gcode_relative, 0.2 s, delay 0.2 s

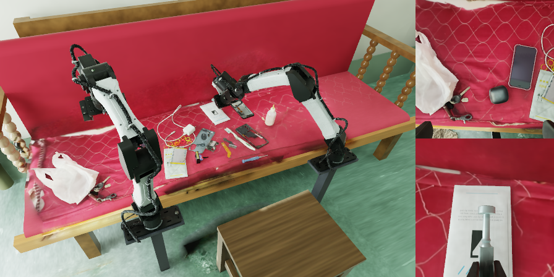R 481 -67 75, 65 10 -76, 15 -99 -1, 12. L 276 449 320, 49 2 -87, 2 -100 -2, 94. Camera -549 413 925, 67 -27 -69, -38 -93 0

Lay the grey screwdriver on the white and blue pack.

T1 G91 G1 X1.4 Y-0.2 Z-5.9 A0.0 B-0.1 C-0.1 S7.0
